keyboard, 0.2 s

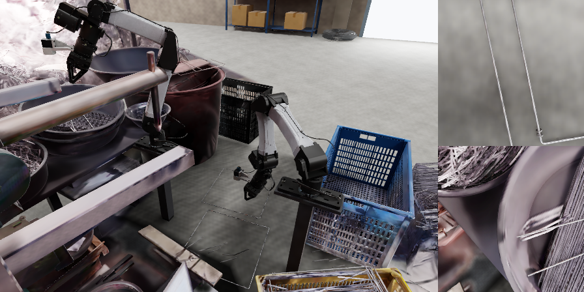R -497 289 920, -50 85 -14, -28 -1 96, 38. L 135 866 969, -32 93 15, 56 6 82, 31. Camera 1013, 0 52 85, 100 0 0

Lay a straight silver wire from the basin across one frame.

R> a3 w10 e2 x1 L> d5 r17 w1 e2 x1
